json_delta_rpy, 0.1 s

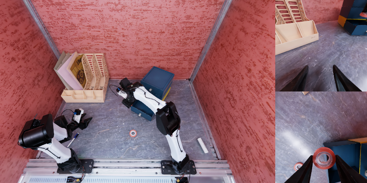R 384 0 136, 27 18 -95, 80 -59 12, 53. L 314 307 54, 79 -50 -36, -53 -85 2, 59. Camera -124 -67 881, 64 1 -77, 1 -100 0

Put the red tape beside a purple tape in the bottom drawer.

{"right": {"position": {"x": 10.1, "y": -18.5, "z": 2.1}, "rotation": {"roll": -0.9, "pitch": -0.2, "yaw": -0.4}, "grip": 0.46}, "left": {"grip": 0.69}}
